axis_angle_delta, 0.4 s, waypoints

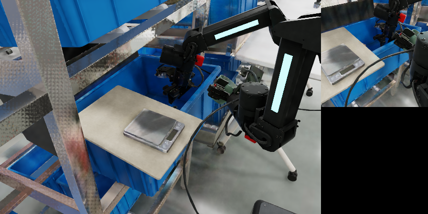R 541 -69 32, 22 -2 -98, 21 98 3, 44. L 352 -14 181, 58 -81 -12, 74 46 49, 69. Camera 210 635 610, 38 -68 -62, -87 -49 0

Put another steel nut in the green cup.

right position: -0.6 -0.3 -0.6; rotation: -0.21 0.94 -0.28 1.7; gripper: 4.5
left position: 0.0 0.0 0.0; rotation: 0.52 0.85 0.06 0.1; gripper: 6.2
